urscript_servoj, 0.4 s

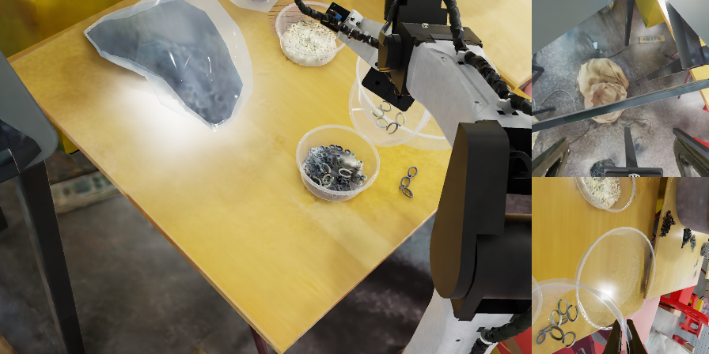R joints -17 98 72 -24 16 -60, 421 -377 153, 51 -44 -74, 41 -63 66, 7. L joints 12 76 98 -84 5 10, 270 244 312, 46 1 -89, 2 -100 -1, 93. Camera -107 74 835, 50 -27 -83, -32 -94 11
servoj([-0.2980, 1.7110, 1.2621, -0.4230, 0.2732, -1.0499]) # right
rq_move(235) # right
servoj([0.2160, 1.3346, 1.7061, -1.4731, 0.0871, 0.1772]) # left
rq_move(0) # left

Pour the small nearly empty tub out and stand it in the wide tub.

servoj([-0.1223, 1.5899, 0.9798, -0.0291, 0.6243, -1.1680]) # right
rq_move(239) # right
